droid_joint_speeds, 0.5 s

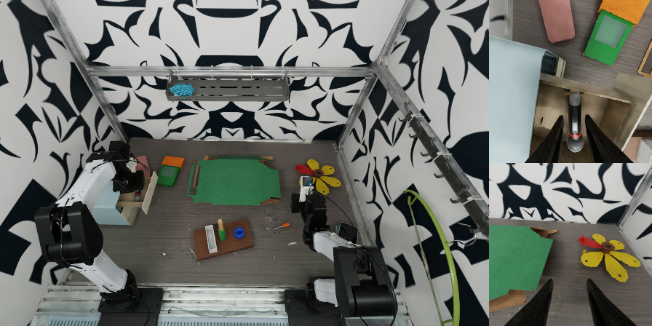R joints 2 76 20 35 -1 -1, 366 -286 127, 92 5 -38, 6 -100 1, 47. L joints 6 98 81 -60 -2 -6, 361 353 143, 21 6 -98, 23 -97 -1, 34. Camera -114 -63 914, 62 0 -78, 1 -100 1

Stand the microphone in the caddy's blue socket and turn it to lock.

[0.43, -0.35, -0.06, -0.09, 0.17, -0.11, 0.49, 0.00, 0.03, -0.04, 0.07, 0.00, 0.00, 0.63]
